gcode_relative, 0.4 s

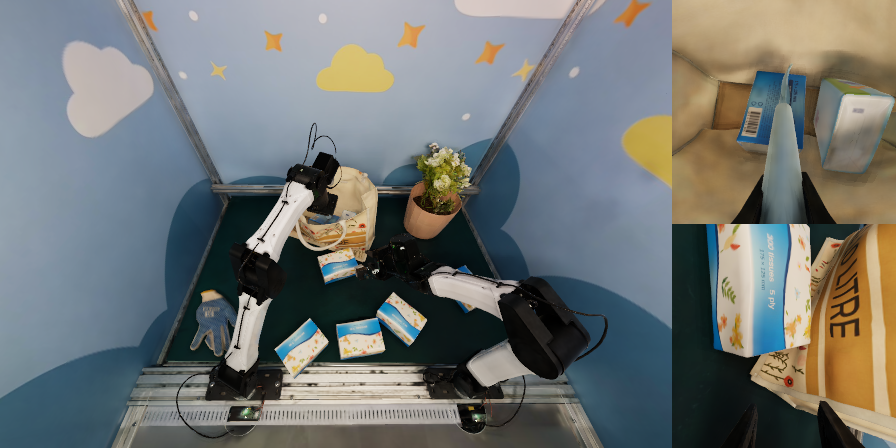R 358 -67 104, 57 53 -63, 64 20 75, 45. L 483 98 221, 44 -8 -90, -28 -96 -5, 24. Camera -53 64 798, 63 -1 -77, 0 -100 1

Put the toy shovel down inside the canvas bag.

T1 G91 G1 X-0.4 Y-0.1 Z0.0 A0.0 B0.0 C0.0 S43.9
T2 G91 G1 X0.5 Y-0.4 Z0.2 A-0.1 B0.1 C0.0 S0.0
